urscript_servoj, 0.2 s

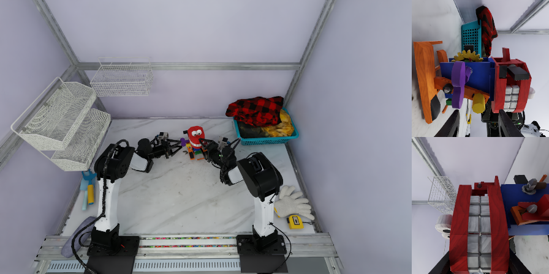R joints 23 115 42 72 -21 89, 430 -54 149, 72 69 -2, -1 -1 -100, 53. L joints -11 136 63 71 58 -89, 461 65 95, 36 -93 0, 1 0 100, 43. Camera -105 -70 883, 62 -1 -79, -1 -100 1
servoj([0.4077, 1.9993, 0.7409, 1.2529, -0.3730, 1.5615]) # right
rq_move(106) # right
servoj([-0.1971, 2.3683, 1.0984, 1.2475, 1.0149, -1.5510]) # left
rq_move(136) # left

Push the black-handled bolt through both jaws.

servoj([0.4112, 1.9165, 0.7635, 1.1877, -0.3701, 1.5540]) # right
rq_move(222) # right
rq_move(135) # left
